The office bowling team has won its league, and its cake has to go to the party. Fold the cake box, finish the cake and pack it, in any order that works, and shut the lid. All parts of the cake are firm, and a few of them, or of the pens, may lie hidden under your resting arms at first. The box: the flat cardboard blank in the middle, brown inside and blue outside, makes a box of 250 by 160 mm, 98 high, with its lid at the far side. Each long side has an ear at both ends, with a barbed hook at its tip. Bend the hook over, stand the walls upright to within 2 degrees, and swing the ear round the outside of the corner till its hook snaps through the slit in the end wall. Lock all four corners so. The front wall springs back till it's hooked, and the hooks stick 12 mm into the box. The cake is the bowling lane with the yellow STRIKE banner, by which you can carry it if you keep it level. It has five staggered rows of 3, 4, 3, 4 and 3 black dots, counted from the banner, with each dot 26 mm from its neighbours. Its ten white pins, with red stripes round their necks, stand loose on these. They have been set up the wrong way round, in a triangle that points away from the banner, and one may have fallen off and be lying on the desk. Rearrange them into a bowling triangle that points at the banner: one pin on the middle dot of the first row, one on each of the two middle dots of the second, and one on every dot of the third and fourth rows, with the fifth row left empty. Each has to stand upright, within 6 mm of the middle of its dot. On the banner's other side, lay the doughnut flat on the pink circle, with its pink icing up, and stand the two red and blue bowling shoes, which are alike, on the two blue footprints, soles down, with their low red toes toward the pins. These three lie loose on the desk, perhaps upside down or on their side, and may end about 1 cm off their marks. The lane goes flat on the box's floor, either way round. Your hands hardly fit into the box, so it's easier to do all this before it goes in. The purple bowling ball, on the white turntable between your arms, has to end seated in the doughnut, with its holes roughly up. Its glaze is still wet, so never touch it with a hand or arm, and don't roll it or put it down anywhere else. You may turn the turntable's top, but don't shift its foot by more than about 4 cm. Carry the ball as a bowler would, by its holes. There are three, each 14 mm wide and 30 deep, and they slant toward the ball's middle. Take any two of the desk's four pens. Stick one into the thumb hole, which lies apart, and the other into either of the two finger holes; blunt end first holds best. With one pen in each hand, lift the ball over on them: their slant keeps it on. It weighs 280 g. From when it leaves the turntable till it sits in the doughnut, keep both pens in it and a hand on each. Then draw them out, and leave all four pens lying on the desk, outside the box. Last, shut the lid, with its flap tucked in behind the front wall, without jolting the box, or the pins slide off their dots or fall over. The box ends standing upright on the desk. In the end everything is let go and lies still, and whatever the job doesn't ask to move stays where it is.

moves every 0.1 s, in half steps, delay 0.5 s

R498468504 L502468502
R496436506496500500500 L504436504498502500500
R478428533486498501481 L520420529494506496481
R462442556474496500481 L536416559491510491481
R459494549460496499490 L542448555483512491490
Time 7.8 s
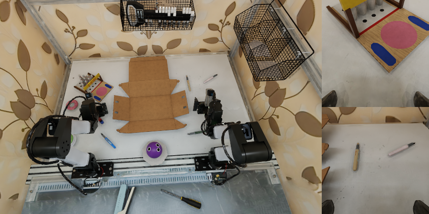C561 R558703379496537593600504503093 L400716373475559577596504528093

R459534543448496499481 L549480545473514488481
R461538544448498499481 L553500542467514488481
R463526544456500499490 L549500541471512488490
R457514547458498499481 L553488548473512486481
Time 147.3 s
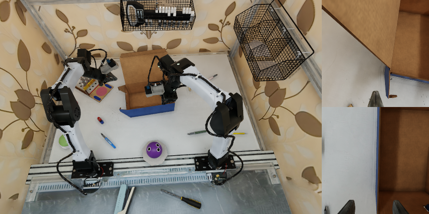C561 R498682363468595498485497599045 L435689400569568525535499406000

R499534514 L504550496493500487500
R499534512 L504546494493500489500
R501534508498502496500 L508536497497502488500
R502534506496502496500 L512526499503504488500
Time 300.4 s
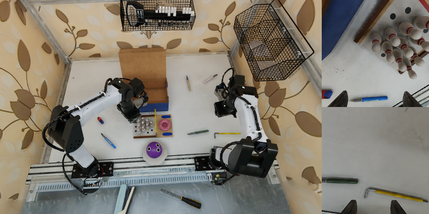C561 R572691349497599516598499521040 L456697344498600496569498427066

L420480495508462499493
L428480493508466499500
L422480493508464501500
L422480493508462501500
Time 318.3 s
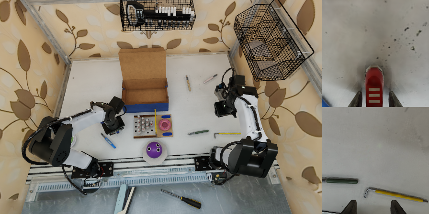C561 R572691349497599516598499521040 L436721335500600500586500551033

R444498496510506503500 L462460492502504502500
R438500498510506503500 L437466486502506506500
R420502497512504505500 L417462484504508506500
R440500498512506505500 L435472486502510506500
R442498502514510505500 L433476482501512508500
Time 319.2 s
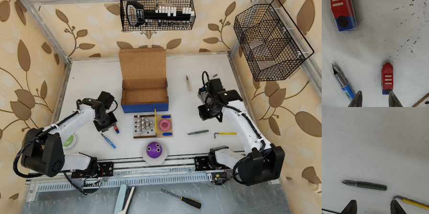C561 R550691346491597521595502530040 L428710337501600504584496553033

R435500508514510503500 L432470492503518508500
R420500505516506503500 L418462495508514507500
R437498510514506505500 L438468496508514507500
R445492516516510507500 L444470496507516509500
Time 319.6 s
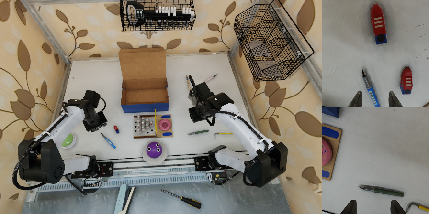C561 R539691345488596525594503533040 L416706335500600505585497553033

R443488518518510507500 L444470498505518508500
R429486515518506507500 L428466501507514511505
R419484515519504509500 L424464503509514511505
R418478521519506511500 L426466501507516513500
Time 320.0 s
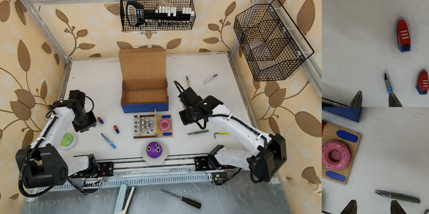C561 R528692342487595527593502535040 L405702334498600507586498552033

R419476519521506511500 L426468499505516512500
R419476519521506511500 L426468499505516512500
R417478517521504513500 L424468499505516512500
R411478516521504513500 L418470499503516512500
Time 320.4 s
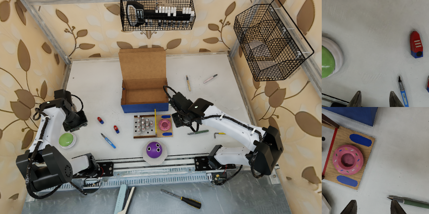C561 R519694341487595530593502536040 L395698333495599510587499549036

R403476516521504513500 L414470498503516512500
R397476515521504513500 L412472500503516512500
R421476517519504513500 L438480502503514510500
R423476517519504513500 L480488505504514502500
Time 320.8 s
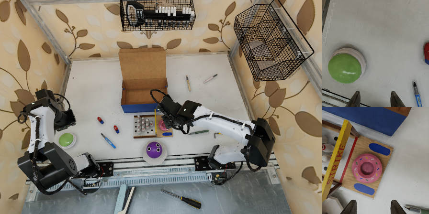C561 R508694340484593534593502538040 L383693333491599513588502547038

R417476515519504513500 L514496505505512492500
R399476511521502513500 L532498504505510486500
R419478511519502513500 L528498504505506488500
R421480511519504513500 L518496505505504492500
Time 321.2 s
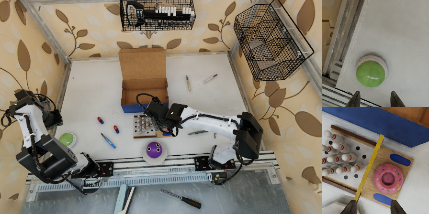C561 R494694340481591538591502541040 L369689331486598513589506545038

R417480513519504513500 L510496507504504496500
R399480509521502515500 L506496506
R419482509517502513500 L502494506
R423486509519502513500 L502494506
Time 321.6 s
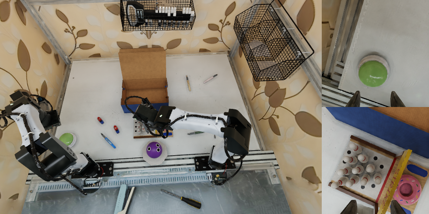C561 R483694339478588542590502543040 L370689331490599514591503542038

R417488511519502513500 L500494506
R399494509521500515500 L499494508
R419494507517502513500 L499494508
R424498505517500513500 L499494508
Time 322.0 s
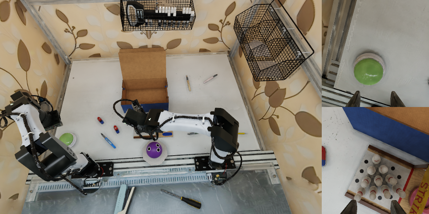C561 R471694338476585546589502545040 L371689331494599514591500541038

R420498503517500515500 L499494508
R404504500517498517500 L499494508
R416504498515498515500 L499494508
R418510497515498515500 L498496506
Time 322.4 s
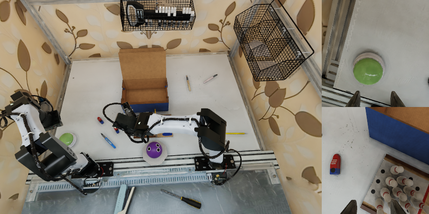C561 R460697338473583549588501547040 L372689330494599514591500541038

R416510498515498515500 L498496504
R410512498515496515500 L498496504
R426508499513498513500 L498498504
R450512499511498511500 L498496504
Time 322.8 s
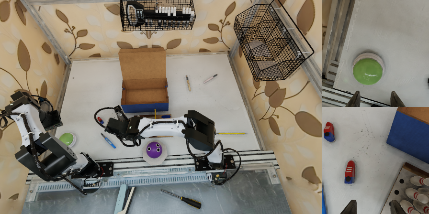C561 R450701336469580551587502549040 L372689331494599514591500541038

R468512502509500511500 L498496504
R472514502509500513500 L498496504
R478520501507500509500 L496496504
R484524499508500507500 L496496504
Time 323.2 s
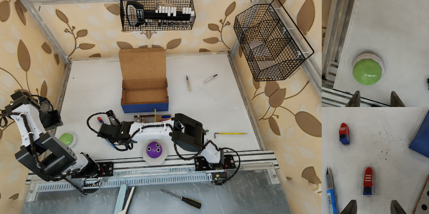C561 R439707334466578552585503552040 L372689331494599515592499540038

R492518505510502503500 L498496504
R495506512512504503500 L498498504
R497498518514506503500 L498498502
R501496522514508503500 L498498502
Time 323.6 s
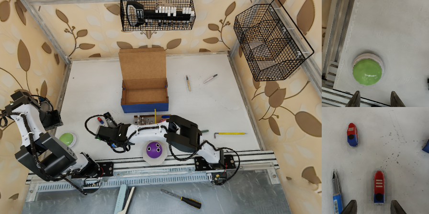C561 R435709334463577552585505553040 L372689331494599515592499540038

R502496524516508501500 L496498502
R502496524514508501500 L496498502
R503498520512506501500 L498498502
R501500518510506501500 L498498502
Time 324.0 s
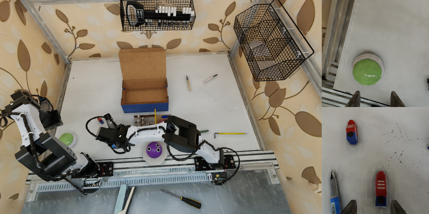C561 R435712334462576553585505553040 L372689331494599515592499540038

R499500514510504501500 L496498502
R499500514510504503500 L496498502
R499500514510504503500 L496498502
R499500514510504503500 L496498502
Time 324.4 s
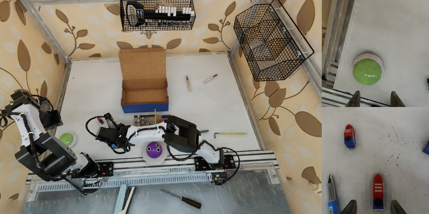C561 R435711335463575555586504552040 L372689331494599515592499540038

R499500514510504501500 L498498502
R499498514508504503500 L498498502
R499498514508504503500 L498498502
R499500512508504503500 L496498502
R499500512508504503500 L498498502
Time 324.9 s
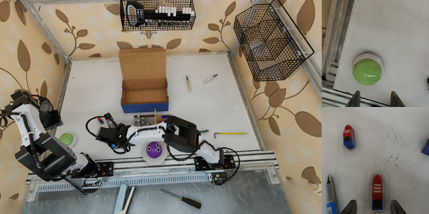C561 R435711335463574556586504551040 L372689331494599515592499540038

R499498512508504503500
R499498512508504503500
R499512512508502503500
R497522512508500503500
R497526512508500501500
R495526510508500503500
R493524510508502503500
R495522510508502503500
R493520510508502505500
R495520512508502505500
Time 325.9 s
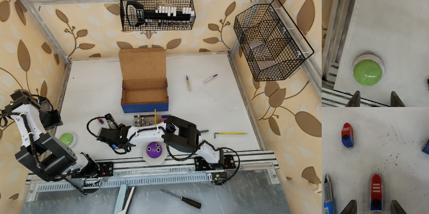C561 R436713335463574556585503552040 L372688331494599515592500540038

R497520512506504502500
R495516512506504502500
R495510510506504502500
R495504510506502504500
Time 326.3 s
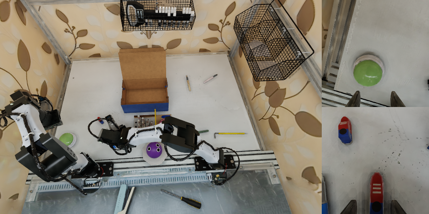C561 R435716335463574556585502553040 L372688332493599516592500540038

R495500510506504504500
R495500510506504504500
R495502510506502504500
R497500510506504504500
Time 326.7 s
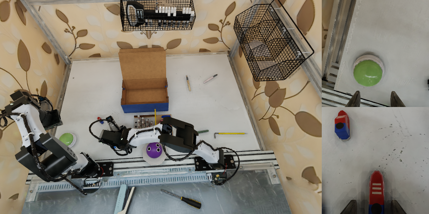C561 R436719335463574556585502553040 L372688332493598516592500540038

R497500510506504502500
R497502508506502502500
R497502510506504502500
R497502510506504502500
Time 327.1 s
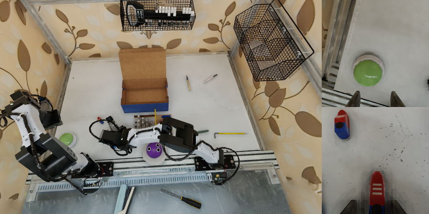C561 R435719335463574556585502553040 L372688332493598516592500540038

R497502510506504502500
R497502510506504502500
R497502510506504502500
R497500510506504502470
R499498510506502502470
R500496506504502502484
R500496504504500502494
R500498504502500500494
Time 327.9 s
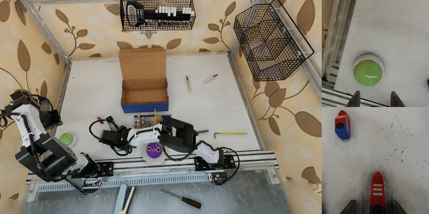C561 R435719335463574556585502553040 L372688332493598516592500540038

R502498504502500500494
R502498502502500500504
hold
hold
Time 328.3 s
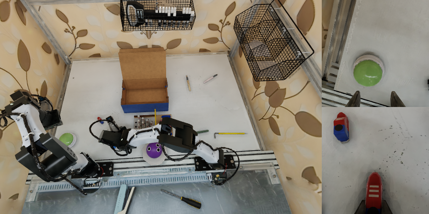C561 R435720336463572558585502552017 L372688332493598516592500540038

hold
R502498502
R500496502
R500496502
R500496502
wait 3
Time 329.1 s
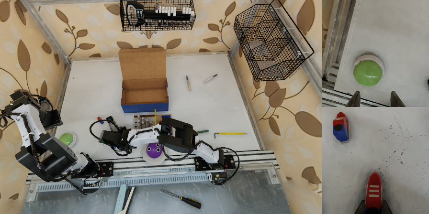C561 R435720336463572558585502552017 L372688331493599516592500540038

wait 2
R502470500
R506446500500498500500
R534414498500484500500
R562384496502470502500
R585364494500458506500
R581358491499450510500
R567388486497448512500
R562426478497448508500
R558456474496450504500
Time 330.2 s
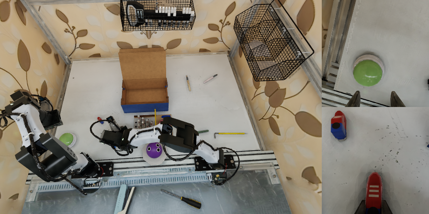C561 R439718336464573558584498555017 L372688331493599516592500540038

R560472472496452504500
R562472474497452508500
R564470474497454510500
R564468474497454512500
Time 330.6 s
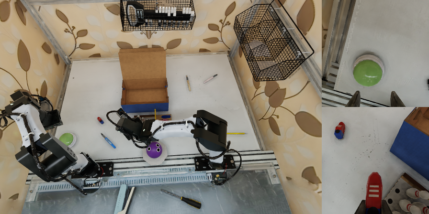C561 R455699338453572551573499569017 L372688331493599516592500540038

R562468474497454512500
R564474472497452510500
R566480468497452508500
R570486465496450506500
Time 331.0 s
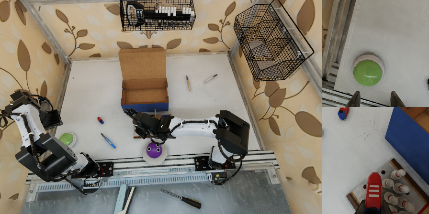C561 R469698337447574541559497581017 L372688331493599516592500540038

R573492461496450504500
R575498457494448504500
R575506451492446501500
R576512449490446501500
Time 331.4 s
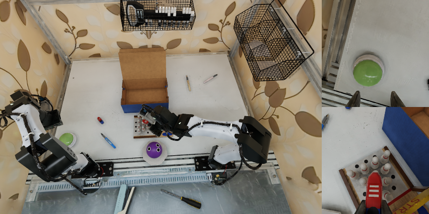C561 R483696337440573533547498588017 L372688331493599516592500540038

R558536446488444501500
R538552442486444503500
R520558443486446505500
R505536450487458507500
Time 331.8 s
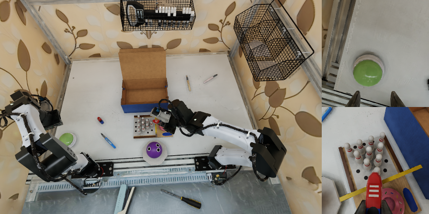C561 R497695338436573525533497594017 L372688331493599516592500540038

R497524460489470511500
R490516465491478513500
R492522469489484511500
R492518475489488511500
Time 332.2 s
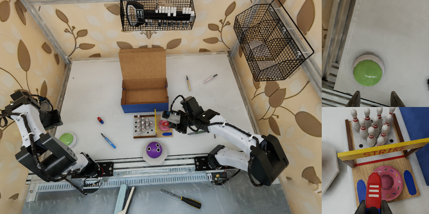C561 R507702336436576511515498599017 L372688331493599516592500540038

R487510479489490511500
R487504481491492513500
R483496485493492514500
R481488487495490516500
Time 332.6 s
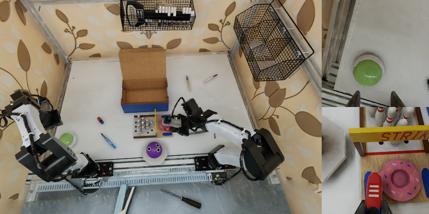C561 R509709333436577502504500600017 L372688331493599516592500540038

R477480490497490518500
R477480488497490516500
R481482487495492516500
R483484483493492514500
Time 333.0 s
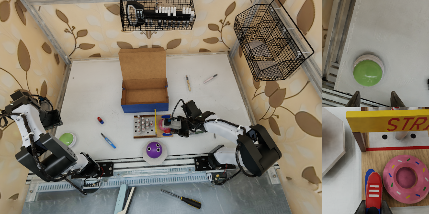C561 R509713333437577501502500600017 L372688331493599516592500540038

R487486481491492511500
R487488477489492511500
R489488477489492511500
R487488477489492511500
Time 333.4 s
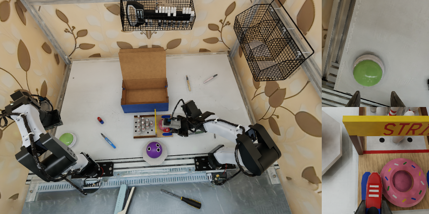C561 R508713334435576503501497600017 L372688331493599516592500540038

R487488477489492511500
R487488477489492511500
R489488477489492509500
R489488477489492509500
R491490479489494509500
R491490479489494509500
R491490479489494507500
R491492479489494507500
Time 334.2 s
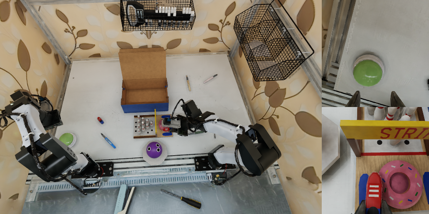C561 R508712335434575504501496600017 L372688331493599516592500540038

R493492482491494507500
R493492482491494507500
R493492482489494507500
R493492482489494507500
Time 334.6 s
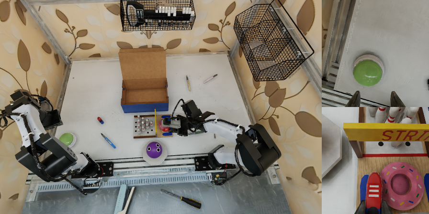C561 R507712334433574503501497600017 L372688331493599516592500540038

R493492482489494507500
R491492479491494507500
R491492479491494507500
R493494484492494505500
R495494486492496505500
R497494486492496505500
R497494486494496504500
R497494486494496504500
R495494486494496504500
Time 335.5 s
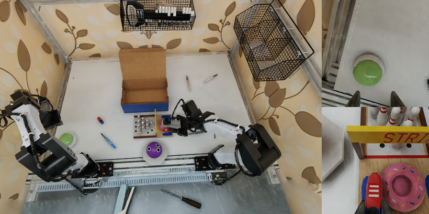C561 R507711334432574502500497600017 L372688331493599516592500540038

R497494488494496504500
R497494488494496504500
R497496488494498504500
R497494488494496504500
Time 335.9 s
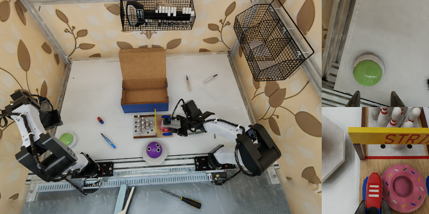C561 R507711334432573501500498600017 L372688331493599516592500540038

R497494488494496504500
R497494488494498504500
R499508486494496504500
R501518484494496504500
R503520484494496504500
R499520486494496506500
R495514492497496508500
R492512495497496508500
R492510495497496508500
R492510495497496508500
R494510494497496508500
R494508494498498506500
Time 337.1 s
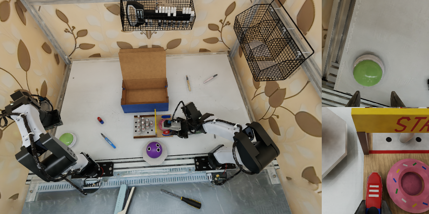C561 R508715332433574499499500600017 L372688331493599516592500540038

R497506492496498504500
R499504492
R501504490
R501506490
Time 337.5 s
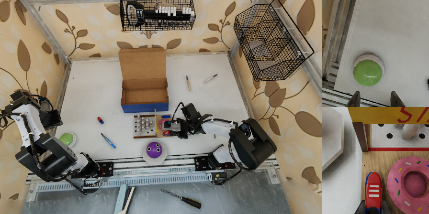C561 R508718332432574499499500600017 L372688331493599516592500540038

R501506490
R501504490
R503506490
R503506490
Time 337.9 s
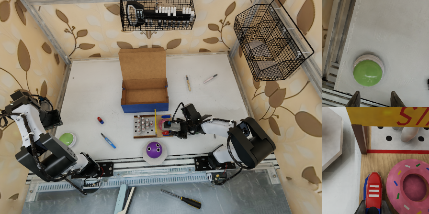C561 R507718333431572500498499600017 L372688331493599516592500540038

R503504490
R503506490
R503506490
R503506490
R503504490
R501504490
R501504492496498500500
R501504492
R503504492
R503504492
R503504492
R503504490
R503504490
R503506490
R503506490
R503506490
R503504490
R503504490
R503504490
R503506490
R503504490
R503506490
R503504490
R503504490
R503506490
R503506490
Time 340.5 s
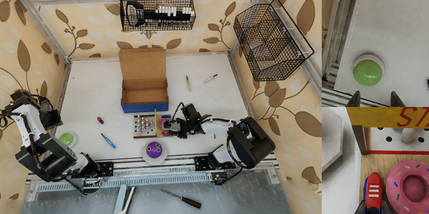C561 R507718333431572499498498600017 L372688331493599516592500540038

R503506490494500500514
R505504492494500500510
R503504492494500500506
R503504492
R503504492
R503504492
R503504492
R503504492
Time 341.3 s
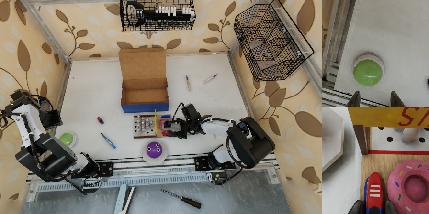C561 R507719332430572499497499600028 L372688331493599516592500540038

R503504492
R502504494
R504504494
R504504494
R504502494
R504502494
R504504494
R504502496
R504502496
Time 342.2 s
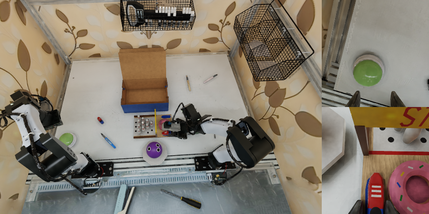C561 R507719332430571498497500600027 L372688331493599516592500540038

R504502494
R504502496
R504502496
R504474496
R504444496
R500400498
R491358509
R455362515504510496500
R427388513499520490500
R413440512493528484500
R416470529495536482500
R419482543499542484500
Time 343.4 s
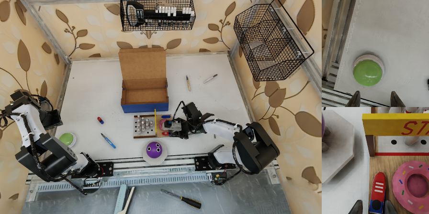C561 R507711331431572496497502600027 L372688331493599516592500540038

R437476544505534492500
R429466549510534499500
R416460551512534501500
R397460549512534501500
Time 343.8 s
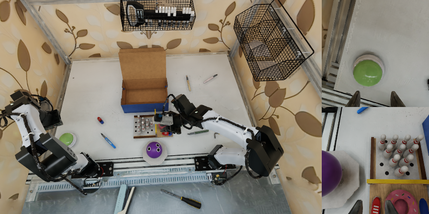C561 R495696330433574497498503600027 L372688331493599516592500540038

R417460545514528505500
R419460547514530507500
R415458546514532507500
R395456545514532507500
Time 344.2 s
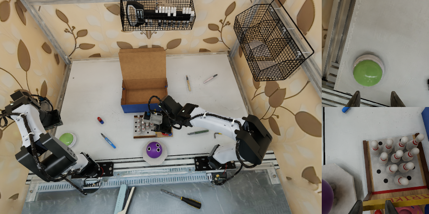C561 R487698332442582501511507599027 L372688331493599516592500540038

R415458539513526509500
R421460537513528509505
R419460541513532509505
R399458541513534511500
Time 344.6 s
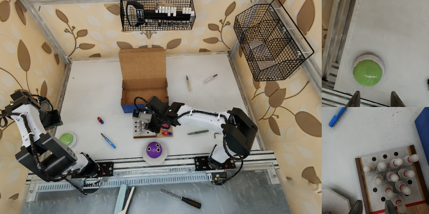C561 R476699335447584508522505598027 L372688331493599516592500540038

R420460535513528511500
R424462533511530511500
R419460537513532511500
R399458539513534513500
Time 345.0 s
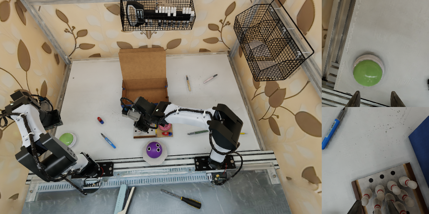C561 R464698338449585514531502595030 L372688331493599516592500540038

R422460531513528513500
R428466529513528513500
R426466533513532513500
R403466538515534517500
